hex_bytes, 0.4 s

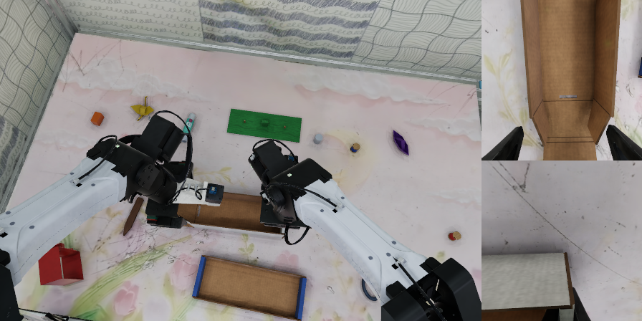R 101 735 145, 5 100 0, 99 -5 -12, 8. L -113 708 174, 30 95 -3, -13 1 -99, 87. Camera 767, 1 94 35, 100 -1 0

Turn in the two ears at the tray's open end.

800800800800800800FBB7F680584B7FF7C5804000
